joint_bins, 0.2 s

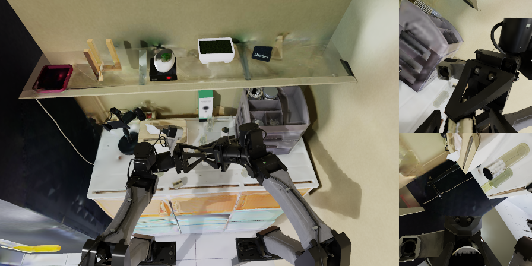R joints 18 67 59 -25 -46 92, 274 5 230, 31 87 -38, -57 -15 -81, 31. L joints -11 67 37 29 67 -36, 268 15 239, 22 -98 -2, -78 -19 60, 57. Camera -86 33 903, 55 -3 -84, -5 -100 0

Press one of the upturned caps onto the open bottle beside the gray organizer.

128 128 128 128 129 128 0 128 128 128 128 128 128 160
